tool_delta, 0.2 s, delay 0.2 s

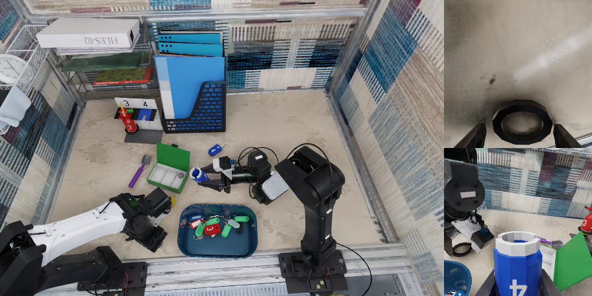R -67 752 398, -100 0 -6, -6 -12 99, 40. L -233 871 235, -1 100 -1, 87 0 -50, 67. Camera 889, 0 83 56, 100 0 0

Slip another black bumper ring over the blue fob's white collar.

R500500500500500500460 L505503502500501503501
